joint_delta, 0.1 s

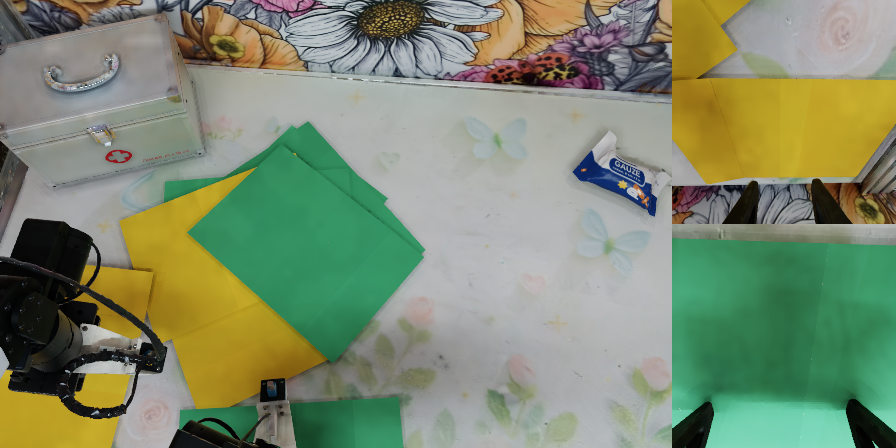R joints 72 123 87 -55 0 64, 118 71 16, 0 0 -100, 15 -99 0, 94. L joints -1 84 59 -66 -13 89, 238 336 104, 0 22 -97, -100 1 0, 39. Camera 149 3 772, 40 3 -92, 8 -100 0

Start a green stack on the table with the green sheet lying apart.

R498500486508497508492 L500500500500500500501
